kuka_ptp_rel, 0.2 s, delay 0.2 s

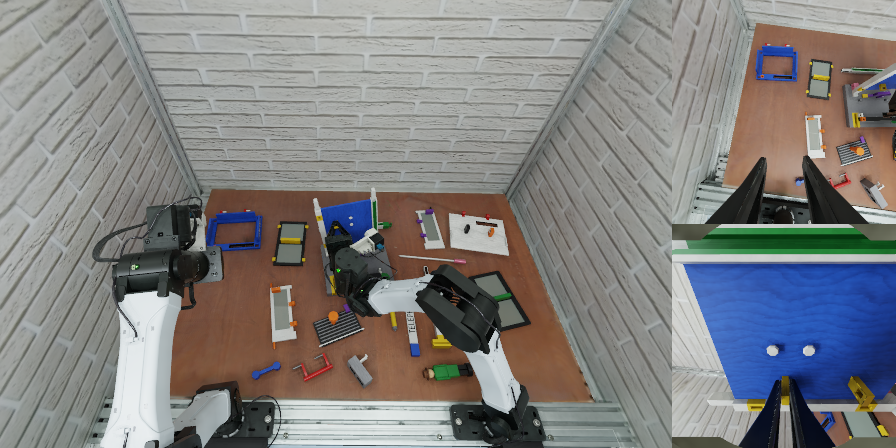R joints 52 126 72 53 43 83, 439 67 181, 99 16 -1, 1 -13 -99, 7. L joints 8 63 78 -72 0 0, 248 338 290, 55 7 -83, 14 -99 1, 36. Camera -121 68 897, 62 0 -78, 1 -100 1

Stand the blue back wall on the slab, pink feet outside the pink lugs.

R: PTP_REL {A1 0.08, A2 0.55, A3 -0.21, A4 0.75, A5 0.08, A6 0.00}
R: GRIP(0.0)
L: GRIP(35.7)
